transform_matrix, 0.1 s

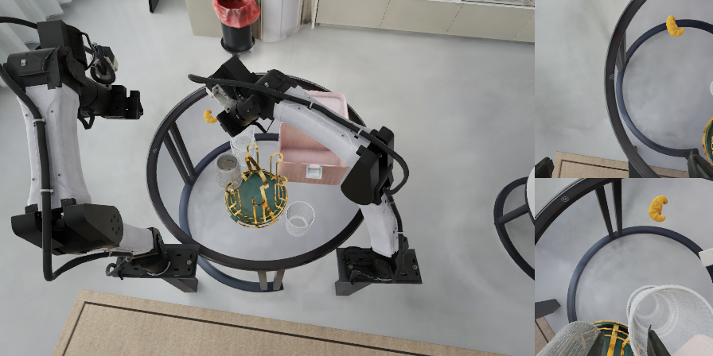R 323 116 220, 37 42 -83, 75 -67 0, 28. L 279 362 312, 48 3 -88, 2 -100 -2, 92. Camera -182 8 833, 49 0 -87, 2 -100 1
right matrix: 0.554 0.746 0.370 0.323 0.618 -0.666 0.417 0.116 0.557 -0.003 -0.830 0.220; gripper: 0.028
left matrix: 0.879 0.023 0.477 0.279 0.010 -1.000 0.028 0.362 0.477 -0.020 -0.879 0.312; gripper: 0.092

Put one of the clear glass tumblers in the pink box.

right matrix: 0.565 0.746 0.353 0.328 0.622 -0.666 0.411 0.113 0.542 -0.012 -0.840 0.199; gripper: 0.021
left matrix: 0.879 0.023 0.477 0.279 0.010 -1.000 0.028 0.362 0.477 -0.020 -0.878 0.313
